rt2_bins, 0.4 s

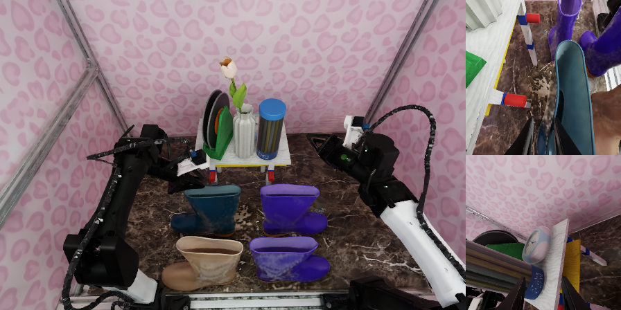R 366 -173 367, 82 55 -16, 22 -56 -80, 39. L 289 161 275, 8 -72 -69, -100 -8 -3, 24. Camera -119 55 892, 64 1 -77, -1 -100 -2

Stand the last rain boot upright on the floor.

0 140 142 95 192 159 163 119 131 155 123 93 175 194 164
